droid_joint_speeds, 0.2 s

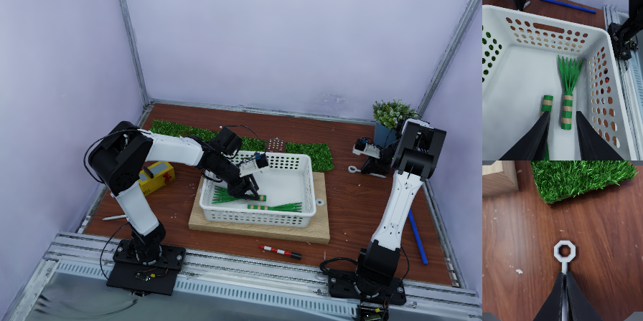R joints -17 138 109 -66 -31 -98, 446 -352 14, 8 52 -85, 98 -17 -1, 8. L joints -38 84 45 -18 35 29, 206 26 102, 1 -73 -68, -98 -15 14, 40. Camera -440 -13 882, 70 9 -71, 15 -99 1

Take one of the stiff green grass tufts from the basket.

[0.00, 0.00, 0.00, 0.00, 0.00, 0.00, 1.00, 0.00, -0.01, 0.01, -0.04, -0.01, -0.02, 0.57]
